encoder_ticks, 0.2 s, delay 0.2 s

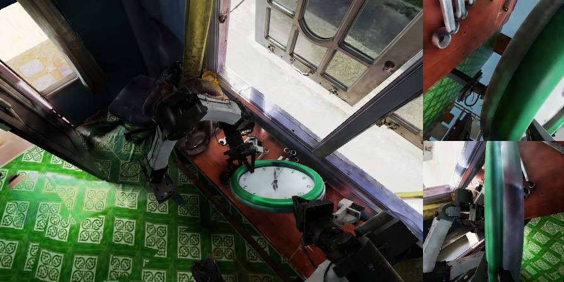R joints 0 91 103 -87 -41 28, 303 -117 304, 20 65 -73, -29 -67 -68, 10. L joints -5 115 72 -70 73 -2, 290 43 129, -19 -95 -26, 38 -32 87, 60. Camera 79 -73 851, 21 35 -91, 86 -51 0
2051,3078,3219,1061,1585,2364,10,1991,3355,2870,1249,2884,2024,60

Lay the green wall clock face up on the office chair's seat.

2051,3078,3219,1061,1585,2364,0,1992,3356,2876,1314,2895,2036,60
